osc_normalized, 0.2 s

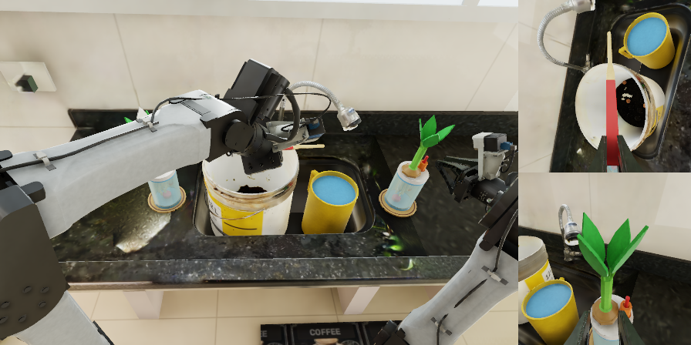R 384 -457 217, 91 40 -14, 40 -92 1, 27. L 352 -49 291, 63 -33 -70, -77 -21 -60, 10. Camera -120 6 702, 70 -6 -71, -4 -100 4

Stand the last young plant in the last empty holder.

[0.000, 0.000, 0.000, 0.000, 0.000, 0.000, 0.42, 0.030, -0.104, 0.035, 0.177, -0.053, -0.149, 1.00]
